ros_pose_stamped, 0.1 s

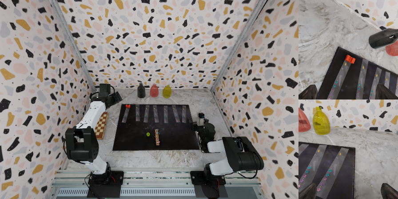R 360 -288 93, 96 7 -27, 9 -99 6, 92. L 453 293 194, 67 -8 -74, 33 -86 39, 77. Camera -122 60 878, 65 -1 -76, 0 -100 1
right_pose: {position: {x: 0.3595, y: -0.2883, z: 0.0928}, orientation: {x: -0.794, y: -0.054, z: -0.606, w: 0.002}}
right_gripper: {position: 0.0920}
left_pose: {position: {x: 0.4534, y: 0.2930, z: 0.1942}, orientation: {x: 0.903, y: 0.229, z: 0.339, w: 0.128}}
left_gripper: {position: 0.0766}

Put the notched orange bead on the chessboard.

left_pose: {position: {x: 0.4736, y: 0.2639, z: 0.1480}, orientation: {x: 0.967, y: 0.092, z: 0.227, w: 0.074}}
left_gripper: {position: 0.0701}
